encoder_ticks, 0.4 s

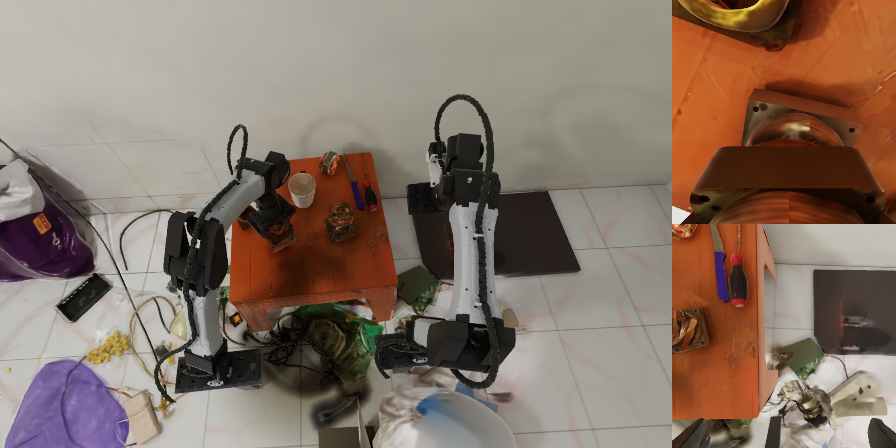R joints -13 72 82 -72 -6 -11, 281 -296 262, 48 0 -88, -1 -100 0, 93. L joints -24 119 96 -69 0 -62, 354 91 75, -3 1 -100, 61 -79 -2, 74. Camera -132 -47 945, 48 -3 -88, -10 -99 -2
1905,2868,2977,1233,1980,1928,93,1776,3398,3140,1261,2052,1345,74

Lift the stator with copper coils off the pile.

1905,2868,2977,1233,1980,1928,93,1805,3279,3137,1167,2047,1560,33
